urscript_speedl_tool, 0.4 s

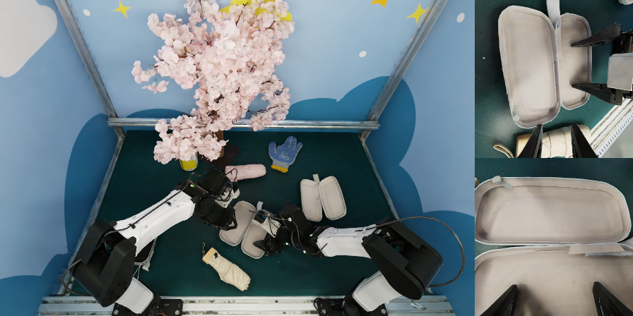R 110 873 361, -63 70 32, 46 1 89, 79. L 0 782 357, 48 88 4, 79 -42 -46, 28. Camera 891, 2 78 63, 100 -3 0

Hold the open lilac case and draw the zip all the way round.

speedl(in_tool([0.000, 0.000, 0.000, 0.00, 0.00, 0.00]), a=5) # right
rq_move(31) # right
speedl(in_tool([-0.002, -0.019, 0.004, 0.22, 0.10, -0.65]), a=5) # left
rq_move(176) # left
